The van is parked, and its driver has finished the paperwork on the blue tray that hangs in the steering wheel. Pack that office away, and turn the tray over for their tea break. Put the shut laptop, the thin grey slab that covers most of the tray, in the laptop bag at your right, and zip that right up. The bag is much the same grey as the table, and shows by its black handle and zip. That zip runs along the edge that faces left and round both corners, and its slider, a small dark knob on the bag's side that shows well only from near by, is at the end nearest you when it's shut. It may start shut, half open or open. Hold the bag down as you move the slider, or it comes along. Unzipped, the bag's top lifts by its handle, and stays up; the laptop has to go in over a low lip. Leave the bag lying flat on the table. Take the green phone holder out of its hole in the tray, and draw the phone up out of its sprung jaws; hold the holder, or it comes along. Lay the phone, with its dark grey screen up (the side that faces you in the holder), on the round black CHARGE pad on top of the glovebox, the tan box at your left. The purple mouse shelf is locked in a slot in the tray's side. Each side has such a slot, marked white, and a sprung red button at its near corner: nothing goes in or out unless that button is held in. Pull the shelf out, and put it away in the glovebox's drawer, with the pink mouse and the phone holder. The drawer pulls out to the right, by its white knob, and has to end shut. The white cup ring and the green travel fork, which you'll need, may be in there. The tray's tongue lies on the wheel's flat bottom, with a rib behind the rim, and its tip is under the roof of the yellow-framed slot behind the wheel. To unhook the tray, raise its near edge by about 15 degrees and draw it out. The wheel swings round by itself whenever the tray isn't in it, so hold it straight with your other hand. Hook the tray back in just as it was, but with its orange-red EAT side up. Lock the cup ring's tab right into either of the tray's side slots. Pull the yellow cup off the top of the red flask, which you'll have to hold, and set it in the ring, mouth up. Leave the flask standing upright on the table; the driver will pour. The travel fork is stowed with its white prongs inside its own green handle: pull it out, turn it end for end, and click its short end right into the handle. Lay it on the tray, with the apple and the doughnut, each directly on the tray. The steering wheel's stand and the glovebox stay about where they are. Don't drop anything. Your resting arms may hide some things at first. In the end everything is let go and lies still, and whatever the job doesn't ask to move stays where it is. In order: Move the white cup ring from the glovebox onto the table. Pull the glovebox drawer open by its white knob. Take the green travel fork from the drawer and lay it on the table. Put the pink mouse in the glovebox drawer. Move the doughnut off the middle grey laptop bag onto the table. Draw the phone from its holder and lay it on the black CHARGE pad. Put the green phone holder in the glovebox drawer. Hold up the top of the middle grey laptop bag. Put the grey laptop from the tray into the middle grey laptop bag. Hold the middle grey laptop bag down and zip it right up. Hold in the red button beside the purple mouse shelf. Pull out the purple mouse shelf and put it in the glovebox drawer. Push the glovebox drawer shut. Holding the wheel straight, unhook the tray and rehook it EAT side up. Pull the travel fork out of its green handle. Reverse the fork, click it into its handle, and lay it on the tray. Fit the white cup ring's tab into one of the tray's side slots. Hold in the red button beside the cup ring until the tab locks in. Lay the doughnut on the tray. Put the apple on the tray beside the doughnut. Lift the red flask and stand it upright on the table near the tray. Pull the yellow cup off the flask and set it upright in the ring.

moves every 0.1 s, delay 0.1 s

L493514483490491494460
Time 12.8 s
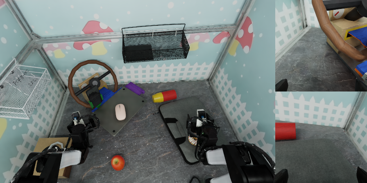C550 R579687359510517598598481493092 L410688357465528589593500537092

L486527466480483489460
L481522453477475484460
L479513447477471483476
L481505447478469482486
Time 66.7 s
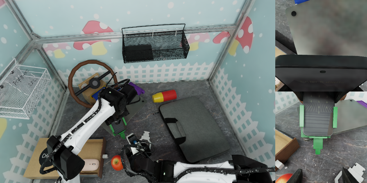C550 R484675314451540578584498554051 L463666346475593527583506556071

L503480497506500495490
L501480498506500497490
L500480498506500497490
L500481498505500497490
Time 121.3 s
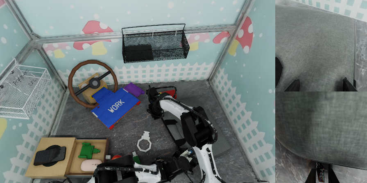C550 R518714374491598519534521409012 L564705310573543553559499419059

R499499500501497500491 L497515496498502504500
R504500491501493499491 L497515496498502504500
R508501481501489498491 L497515496498502504500
R513502471499489497491 L497515496498502504500
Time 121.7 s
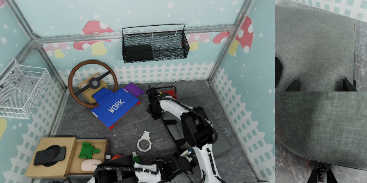C550 R518714373490598519537522410010 L564705310573543553559499419059

R516503465496491496492 L497515496498502504500
R517503463495492495492 L497515496498502504500
R518503459494493494492 L497515496498502504500
R520503456492493494492 L497515496498502504500
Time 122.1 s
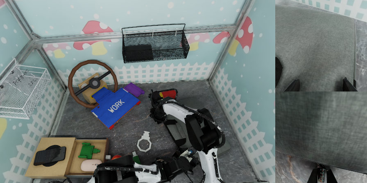C550 R521714366490598519543522412010 L564705310573543553559499419059

R520502453491494493492 L497515496498502504500
R521503450490495493492 L497515496498502504500
R521502448489497493492 L497515496498502504500
R522502446488498493492 L497515496498502504500
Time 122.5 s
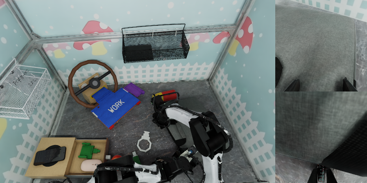C550 R525714357492598516547518414010 L564705310573543553559499419059

R523502445487499494492 L497515496498502504500
R524502443486499494492 L497515496498502504500
R524502442486500494492 L497515496498502504500
R525502441486500494492 L497515496498502504500
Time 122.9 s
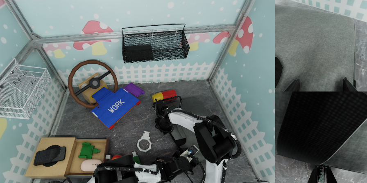C550 R528714349494599513549515414009 L564705310573543553559499419059

R526502439486501494492 L497515496498502504500
R526502438486501494492 L497515496498502504500
R527502438486501494492 L496515496498502504500
R523502448486501494492 L496515497498502504500
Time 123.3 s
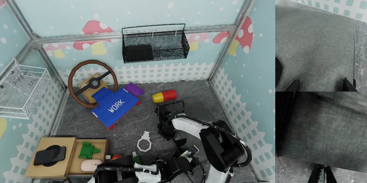C550 R531714339495599512550513415009 L565705309574542552558498419059

R519502457487502494492 L495515498498501504500
R516502465487502495492 L495515499498501504500
R515502467488502495492 L494515499498501504500
R515502468488501495493 L495515499498501504500
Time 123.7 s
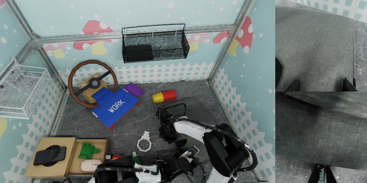C550 R533714335496599510550511414009 L565705309574542552558498419059

R515502468488501495493 L495515499498501504500
R514501470489501495493 L495515499498501504500
R512501474490501496493 L494515499498501504500
R511501478491501496493 L495515499498501504500
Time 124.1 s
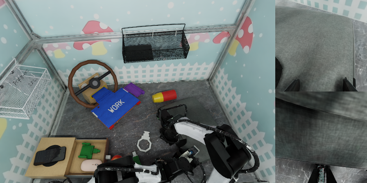C550 R534714332497600508550508414009 L565705309574542552558498419059

R508501483493501497493 L495515499498501504500
R506501488494500498493 L494515499498501504500
R504501493496500499493 L495515499498501504500
R502501497 L495515499498501504500
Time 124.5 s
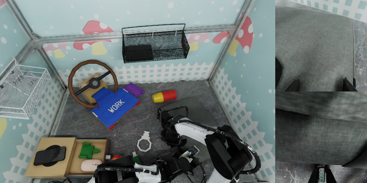C550 R536714328499600501549501413008 L565705309574542552558498419059

L495515499498501504500
R499501502 L495515499498501504500
R499501502 L495515499498501504500
R498501502 L495515499498501504500
R498501502 L495515499498501504500
R498501501 L495515499498501504500
R498501502 L495515499498501504500
R498501502 L495515499498501504500
R498501502 L495515499498501504500
R498500501 L491508497497501507511
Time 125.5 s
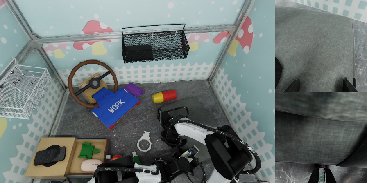C550 R537714327500600500549500413008 L565705309574542552558498419059

R498500501 L487501495497500509510
R498501502 L484476494497499508506
R498500502 L481451493498498505500
R498501501 L464445482500499500500
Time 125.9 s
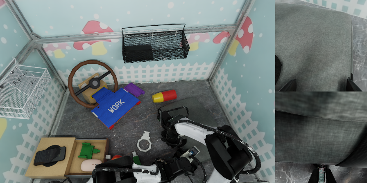C550 R537714327500600500549500413008 L563705307572549550557500418069

R498500501 L453439475503500493500
R498500502 L442439473505505490500
R499500502 L446432477506509487500
R498500502 L452420496505513484500
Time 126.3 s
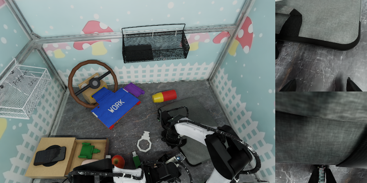C550 R537714327500600500549500413008 L538708298561565545556505417069

R498500501 L457415511504517483500
R498500501 L468415541505514483500
R499500502 L476421557506512484500
R499500502 L487429567508511486500
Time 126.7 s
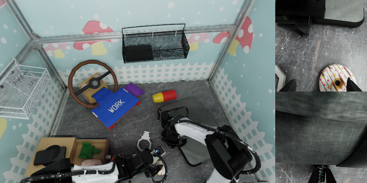C550 R537714327500600500549500413008 L514698307564568536551498414069

R499500501 L493430572509511487500
R498500501 L503426578512512487500
R498500501 L507431582513513489500
R498500501 L515439582514514490500
